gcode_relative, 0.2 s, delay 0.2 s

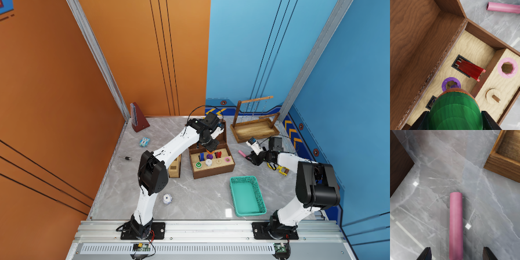R 381 -265 48, 53 42 -74, 64 -77 2, 50. L 367 -22 168, 26 -31 -91, -72 -69 3, 50. Camera -127 59 879, 65 1 -76, 0 -100 -1

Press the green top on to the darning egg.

T1 G91 G1 X0.0 Y0.0 Z0.0 A-0.1 B-0.3 C0.1 S51.1
T2 G91 G1 X0.6 Y0.8 Z-0.5 A0.1 B0.1 C0.1 S8.6
